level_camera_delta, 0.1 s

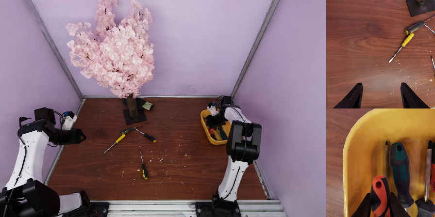R 292 806 581, -21 92 32, 97 16 18, 24. L -417 669 398, 16 89 42, 98 -18 -1, 55. Camera 860, 0 75 66, 100 0 0

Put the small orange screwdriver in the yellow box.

R501513504501499500476 L500500500500500500501
